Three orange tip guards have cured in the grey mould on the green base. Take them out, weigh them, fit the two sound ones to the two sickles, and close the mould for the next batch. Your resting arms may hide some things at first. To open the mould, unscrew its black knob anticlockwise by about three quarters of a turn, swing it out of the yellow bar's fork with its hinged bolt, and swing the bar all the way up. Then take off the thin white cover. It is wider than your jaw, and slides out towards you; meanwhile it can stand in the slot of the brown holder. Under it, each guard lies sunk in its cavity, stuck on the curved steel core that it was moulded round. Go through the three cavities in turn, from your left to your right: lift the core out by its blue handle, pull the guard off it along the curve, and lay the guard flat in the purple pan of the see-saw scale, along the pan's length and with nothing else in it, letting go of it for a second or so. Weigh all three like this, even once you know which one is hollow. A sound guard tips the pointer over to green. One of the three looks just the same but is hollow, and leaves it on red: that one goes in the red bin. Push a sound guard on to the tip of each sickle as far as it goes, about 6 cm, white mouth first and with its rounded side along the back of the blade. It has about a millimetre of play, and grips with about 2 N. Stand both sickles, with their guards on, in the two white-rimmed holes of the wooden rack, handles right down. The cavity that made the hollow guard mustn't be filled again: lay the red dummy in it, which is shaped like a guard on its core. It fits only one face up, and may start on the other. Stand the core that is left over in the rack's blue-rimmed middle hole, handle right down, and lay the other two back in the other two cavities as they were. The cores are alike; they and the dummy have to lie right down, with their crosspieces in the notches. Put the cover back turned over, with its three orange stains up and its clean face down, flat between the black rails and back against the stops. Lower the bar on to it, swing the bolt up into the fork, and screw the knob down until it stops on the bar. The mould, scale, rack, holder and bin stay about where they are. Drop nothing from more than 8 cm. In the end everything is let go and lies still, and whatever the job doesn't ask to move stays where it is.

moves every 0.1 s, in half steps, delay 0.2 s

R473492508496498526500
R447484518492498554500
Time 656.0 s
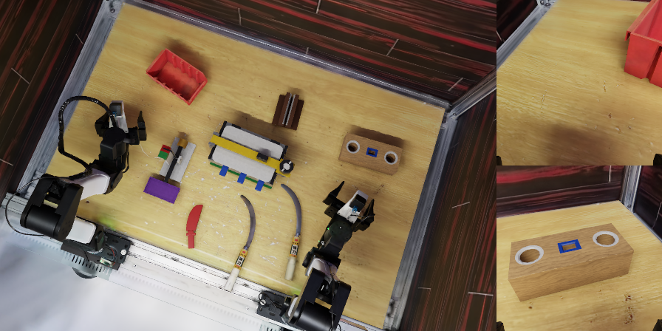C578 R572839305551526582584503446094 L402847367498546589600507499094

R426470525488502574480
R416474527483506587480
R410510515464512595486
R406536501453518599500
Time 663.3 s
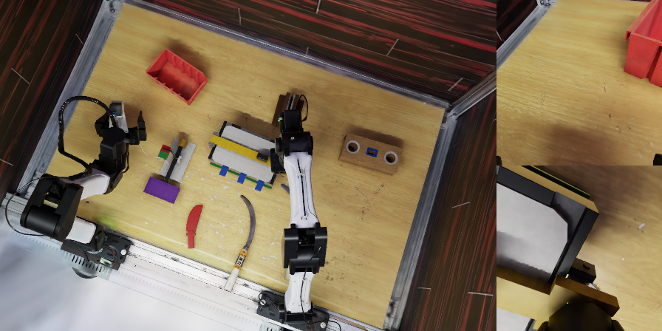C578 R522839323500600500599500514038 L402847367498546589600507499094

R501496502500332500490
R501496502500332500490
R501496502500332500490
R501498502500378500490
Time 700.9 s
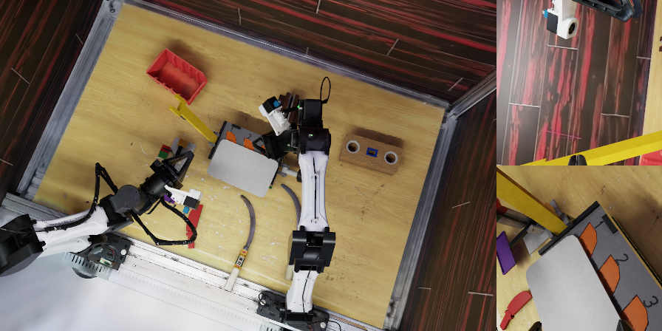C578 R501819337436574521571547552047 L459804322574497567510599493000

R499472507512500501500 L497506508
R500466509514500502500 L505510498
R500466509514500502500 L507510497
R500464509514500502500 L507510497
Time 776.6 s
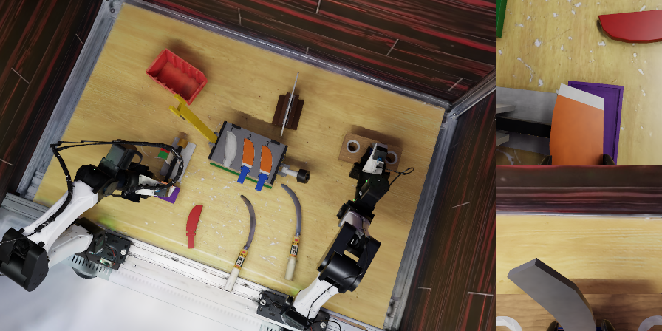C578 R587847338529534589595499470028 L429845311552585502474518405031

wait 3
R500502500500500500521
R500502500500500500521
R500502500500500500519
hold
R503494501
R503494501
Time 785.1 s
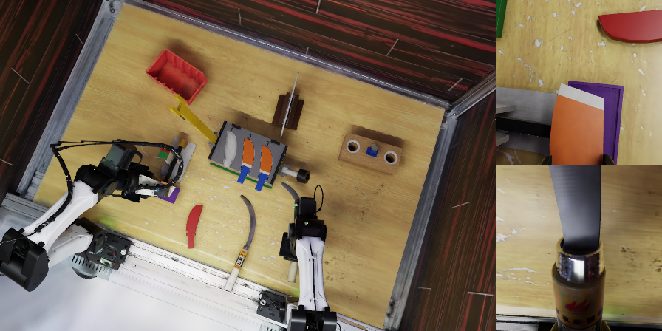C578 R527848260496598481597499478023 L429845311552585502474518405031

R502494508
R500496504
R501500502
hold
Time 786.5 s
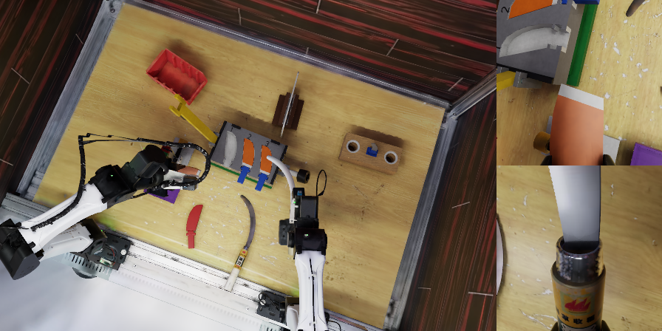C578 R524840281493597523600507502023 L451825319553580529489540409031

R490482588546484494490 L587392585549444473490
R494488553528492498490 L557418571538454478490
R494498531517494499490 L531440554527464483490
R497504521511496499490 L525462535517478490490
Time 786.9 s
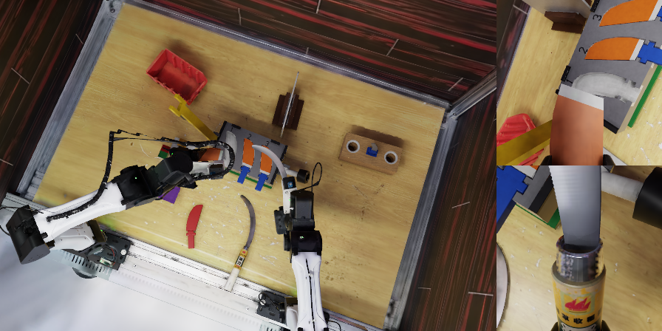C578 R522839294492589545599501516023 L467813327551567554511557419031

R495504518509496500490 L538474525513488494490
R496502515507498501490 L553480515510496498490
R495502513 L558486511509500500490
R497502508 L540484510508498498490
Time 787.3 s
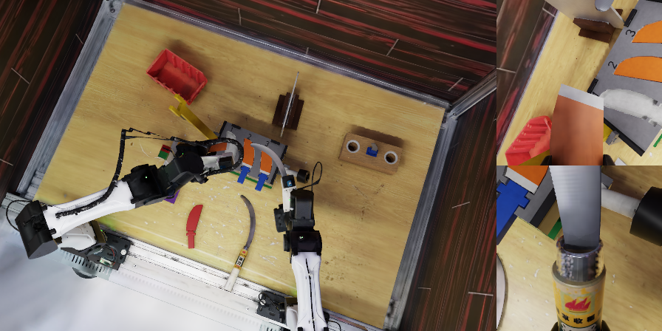C578 R522839296492587549598499517022 L472809331548562562518562424031

R499504503 L520484511508496498490
L507486510508494498490
L505486511508494498490
L505486511508494498490
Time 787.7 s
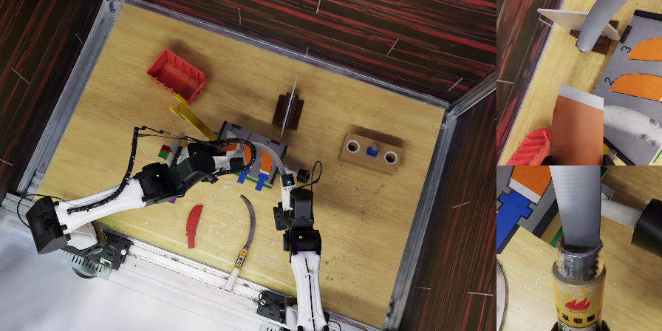C578 R522839298491586551598499518022 L477809331549563561515562423031

L505486511508494498490
L504490509505496498490
L503494507
L502496505
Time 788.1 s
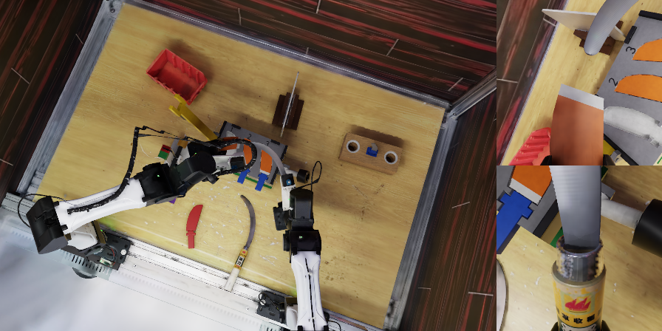C578 R522839298491586551598500518022 L477808331548561563516564425031

L503496503
L503496503
hold
hold
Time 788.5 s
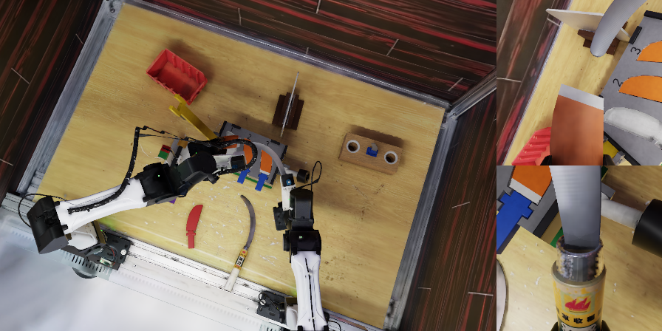C578 R522839298491586551598500518022 L478807332548560564517565426031

hold
hold
L507500497501500502490
L514500496
L517500494500500504490
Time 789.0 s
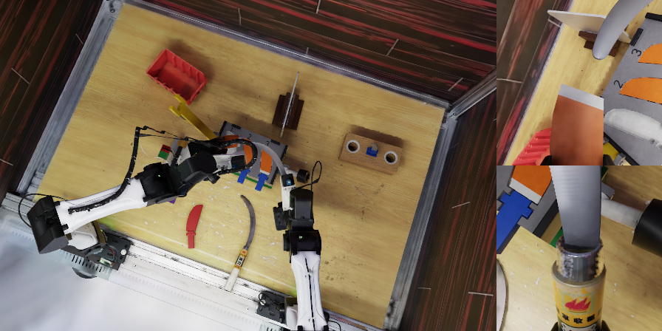C578 R522839298491586551598500518022 L478807332548560564518565426031

L516504493
L512504492499498507490
L509508491499498507490
L505510491497498508490
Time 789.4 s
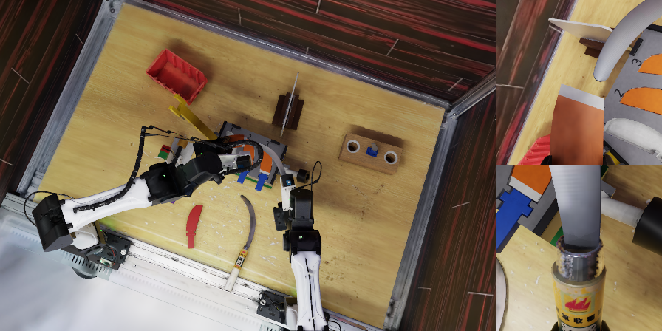C578 R522839298491586550598500518022 L482806332549559564517566427031

L497510493496498506490
L493510494496498506490
L491510495
L491508495
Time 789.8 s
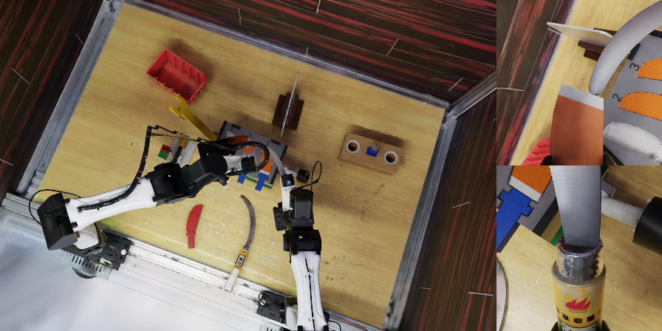C578 R522839298491586550598500518022 L484806332548560564516566427031

L492508497
L494508496
L497504497
hold
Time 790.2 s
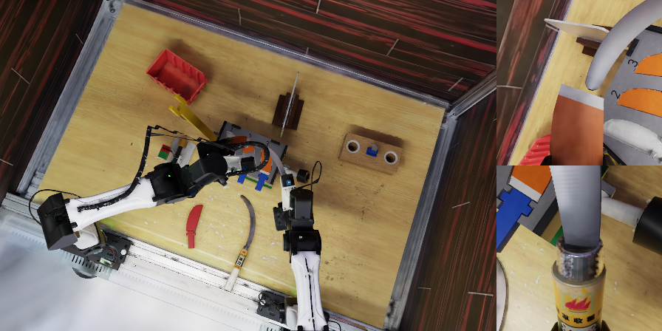C578 R522839298491586550598500518022 L483807331547561564515566426031

hold
hold
hold
L500502500
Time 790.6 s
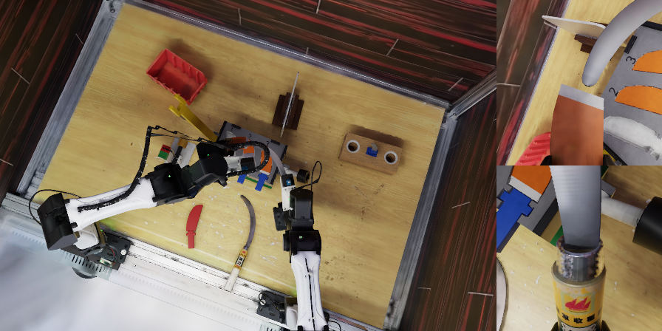C578 R522839298491586550598500518022 L483807331546562564515565426031

L502504499
L502504499
L502504499
L500504500
L500504500
L500504500
L500504500
L500504500
L500506500
L500506500
L498506501
L500504500
hold
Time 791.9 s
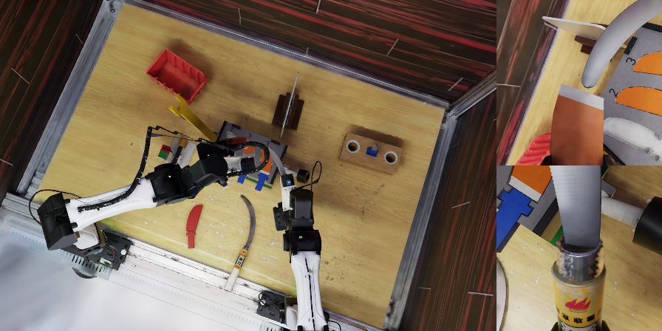C578 R522839298491586550598500518022 L483807331546562564515565426031

hold
L506502499
L513502499499502503490
L519500498500502504490
L523492498502504504490
L521484497
R497496503 L523482496500512504490
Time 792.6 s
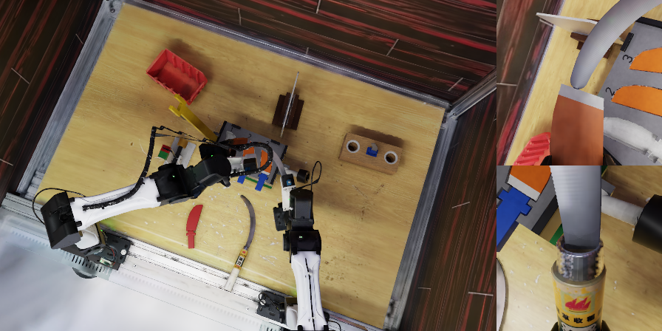C578 R522839297491586550599500517022 L484810331544563564514566426031

R496496502 L524482495499518507490
R496496502 L531482497499522512490
R495496502 L529482496499522507490
R493496503502494499490 L525484493497518503490
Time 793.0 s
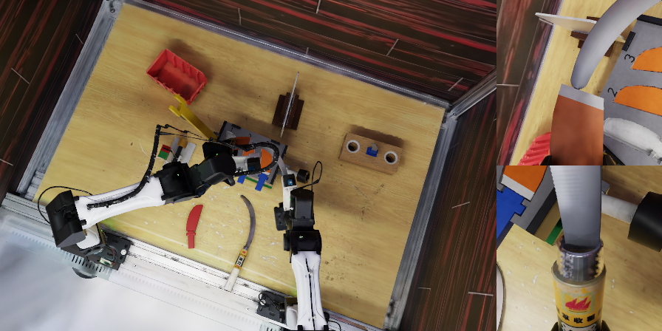C578 R522839297492586550599500515022 L485810332542564564510567426031

R492496502502492499490 L522486490497516497490
R492496502502492499490 L522486490496514495490
R492496502502492499490 L522486490495514494490
R492496502502494499490 L522486490495512494490
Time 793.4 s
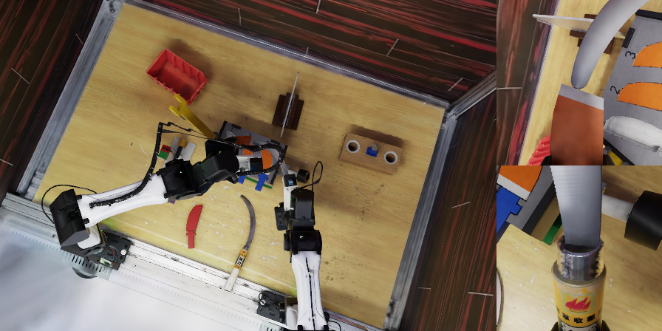C578 R523839297493586550599499515022 L485809333540566564504568427031

R493496503503494501490 L524486489495512494490
R493496503 L524488489497510493490
R493496503 L521488488496508491490
R493496503 L519492489497506493490
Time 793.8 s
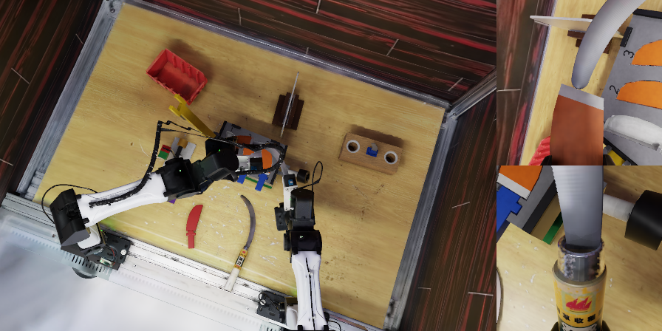C578 R523839297493586550599499515022 L486809333541567562502568426031

R493496503 L517494490497506493490
R493496503 L516494491498506495490
R493496503 L516496491498506495490
R493496503 L502496490499498487490
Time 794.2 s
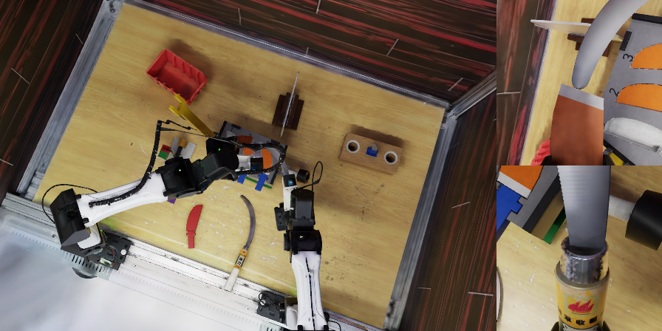C578 R523839297493587550599499516023 L486808333542567561502567426031

R493496503 L489496490498490481490
R493496503 L475496489498486477490
R493496503 L467494491499484478490
R494496505 L466490493501484482490
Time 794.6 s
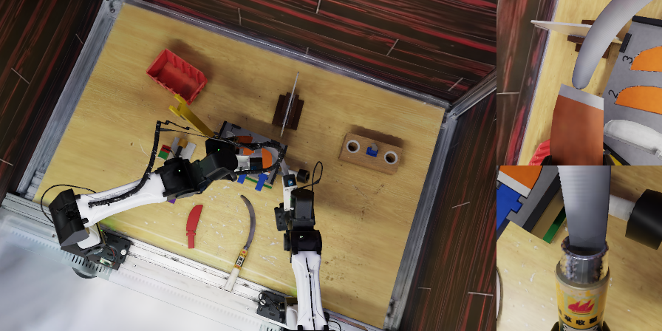C578 R523839297493587549599499516023 L486809332544566561505567425031

R500496504 L468490497502484486490
R503498503 L467490500504486489490
R505498502 L463492501503486492490
R507500501499506498490 L461492502505486496490
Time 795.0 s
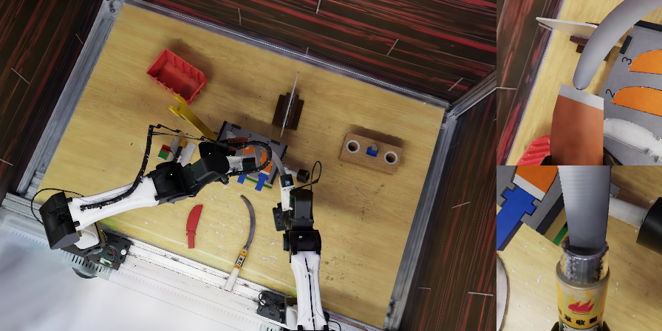C578 R521839298490586550598500520023 L483809331547563562513565425031

R511500499499508498490 L458494504503486497490
R513502499497508497490 L459496506504486498490
R512502497497508497490 L460496505504486500490
R513502499497508499490 L460498509503486503490
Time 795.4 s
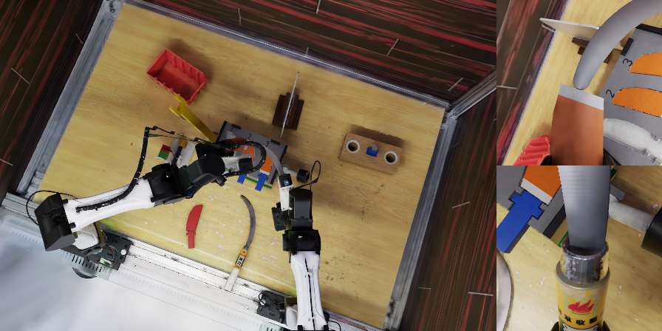C578 R520839298489585551598500521023 L482808330549561562516564425031

R512502497497508499490 L458502510504484505490
R512502497497508499490 L456504514505484506490
R510502498497508499490 L454502514505482506490
R510502498497506499490 L460500514505484506490
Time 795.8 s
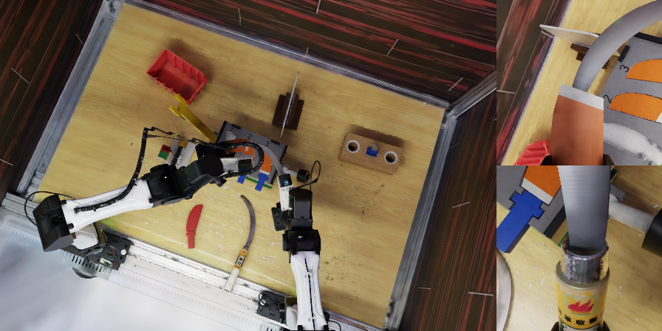C578 R520839298489585551598500522023 L483807329551560561517563424031

R506500499 L467500515505486506490
L474506514504488509490
L481510511504492509490
L488508508502494505490
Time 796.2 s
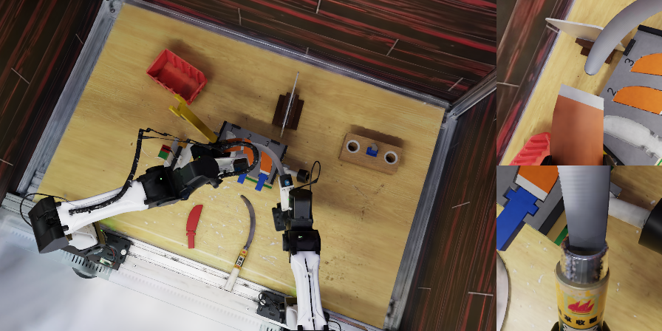C578 R521839298490586550598500520023 L480806330549560564520564425031

L495506504
hold
hold
hold
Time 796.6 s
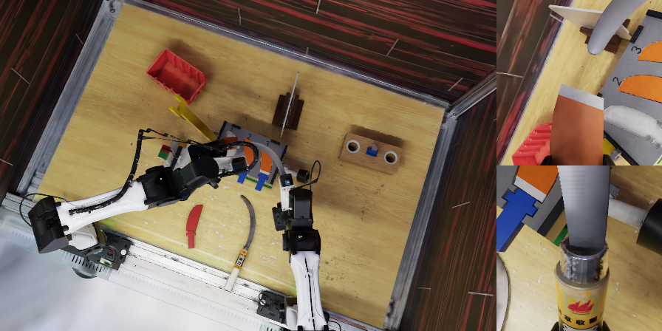C578 R521839298490586550598500519023 L477807331545560566520565427031

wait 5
L508500498499504503490
L515500500499504503490
L517498499498506505490
L522496501498508505490
L524492500498508505490
L523492498500508504490
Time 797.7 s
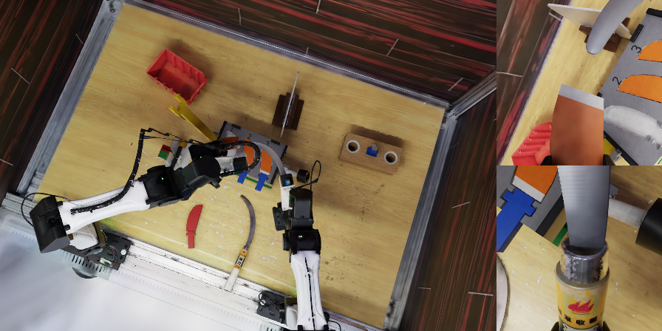C578 R521839298491586550598500519023 L478808331544561566519565427031

L519494498500508504490
L512498497500506504490
L510498498499506503490
L510496498499506503490
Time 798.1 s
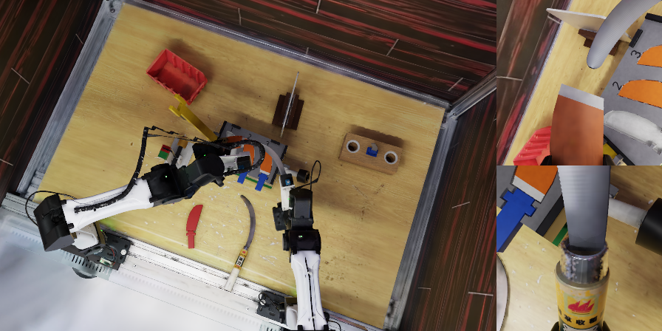C578 R521839298491586550598500519023 L480807331544561565518565426031

L510496498
L510494498
L508496498
L506498499
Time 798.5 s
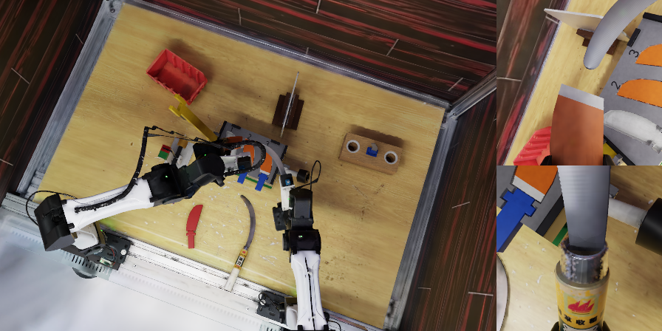C578 R521839298491586550598500519023 L480807331545562565516565426031

hold
hold
hold
hold
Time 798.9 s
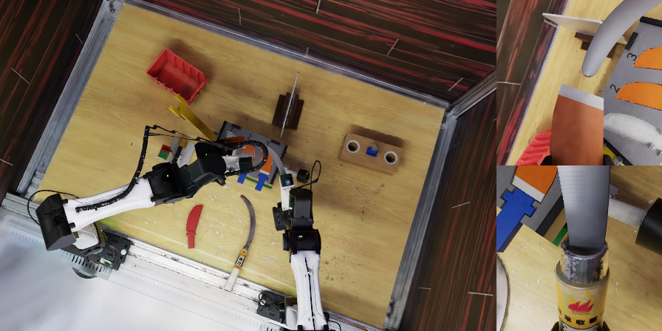C578 R521839298491586550598500519023 L481807331545562564515565426031

hold
L503500501
L506500499
L509500500501500502490
L511500499
L506500499
hold
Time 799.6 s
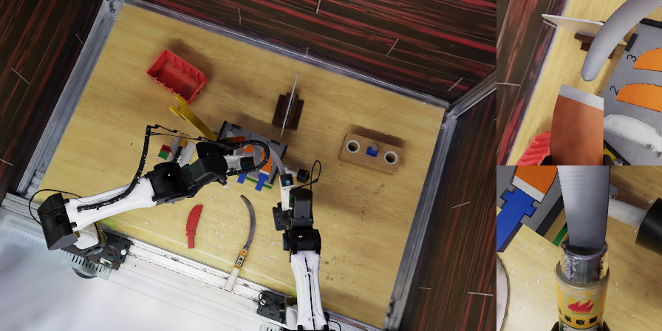C578 R521839298491586550598500519023 L482807331545563563514565426031

hold
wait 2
L503500497
L505500498
L506500499503500503490
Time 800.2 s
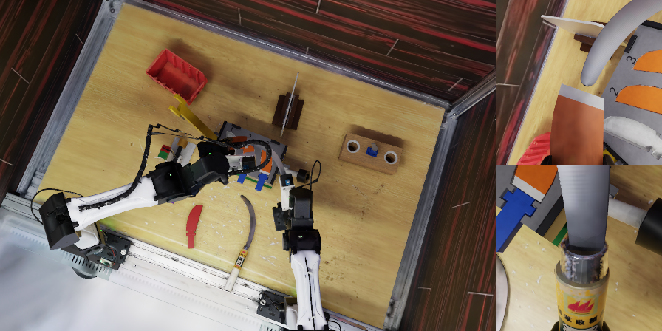C578 R521839298491586550598500519023 L483807331545563563514565425031

L505500502
L503502501
L503502501
L505500502502500504490
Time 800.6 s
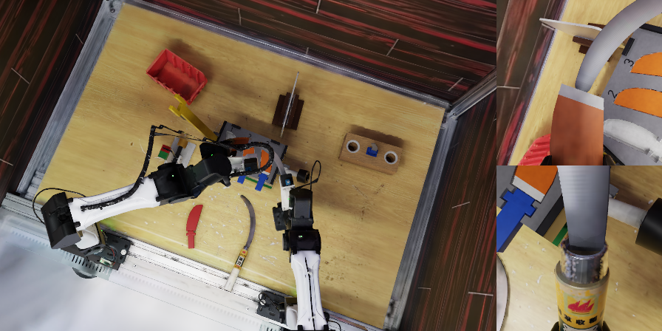C578 R521839298491586550598500519022 L484807331545563563513566426031

L507500501
L512500501
L511502499502500504490
L507502501
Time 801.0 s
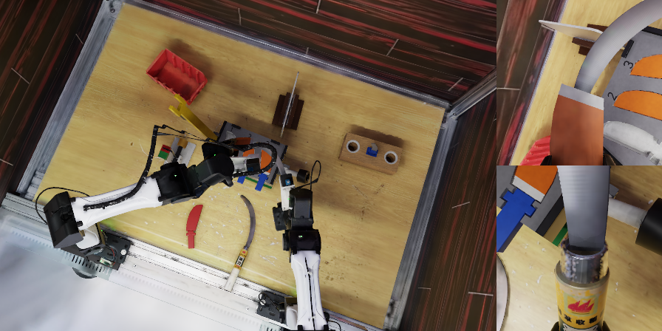C578 R521839298491586550598500519022 L486807331545563563512566426031

hold
hold
hold
hold
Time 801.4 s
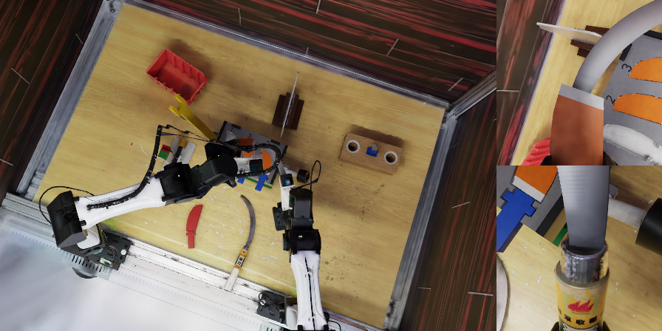C578 R521839298491586550598500519022 L487808330544563563511566426031

L508498503500510509490
L519496507499520516490
R498500501 L528498505498526519490
R496498500502496499490 L537500499495528518490
R492498502502494499490 L537504490493530514490
R486496504504490500490 L541508484492530512490
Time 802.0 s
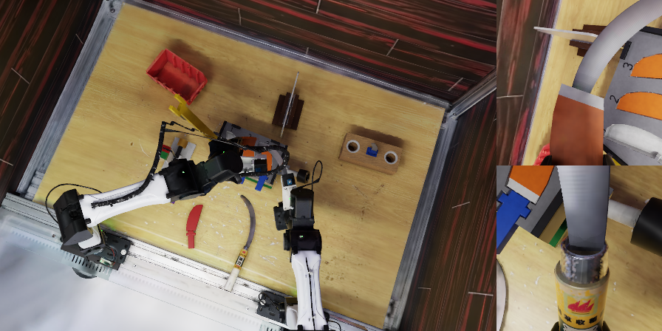C578 R522839298491586550599500517022 L489806332543566562501568427031

R483492506506486499490 L542512481492532510490
R479490507507484501490 L544514480490532511490
R477490508507484501490 L537514479490528507490
R476488511507484501490 L534518478489528509490
